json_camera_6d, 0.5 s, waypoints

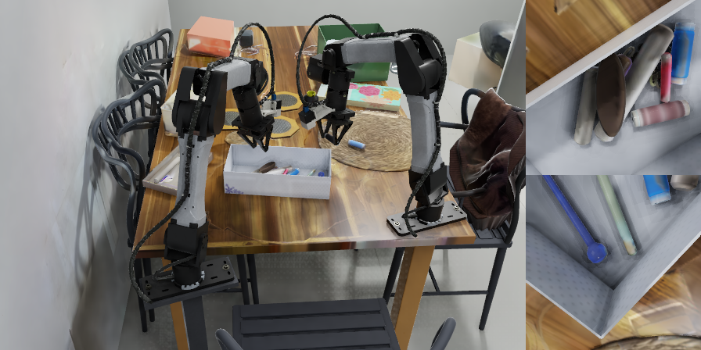R 189 -105 1422, -9 90 43, -54 -41 74, 53. L -9 -80 1386, 21 73 65, 79 27 -56, 37. Camera 873, -1 -80 -60
{"right": {"position": [0.189, -0.105, 1.422], "rotation": [-0.836, 0.165, -0.523, -0.540, -0.408, 0.736], "gripper": 0.053}, "left": {"position": [-0.009, -0.080, 1.386], "rotation": [0.579, -0.629, 0.519, 0.787, 0.265, -0.557], "gripper": 0.037}}

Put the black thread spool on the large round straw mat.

{"right": {"position": [0.241, -0.140, 1.441], "rotation": [-0.934, -0.013, -0.356, -0.289, -0.558, 0.778], "gripper": 0.049}, "left": {"position": [-0.001, -0.088, 1.396], "rotation": [0.538, -0.612, 0.579, 0.830, 0.267, -0.489], "gripper": 0.042}}
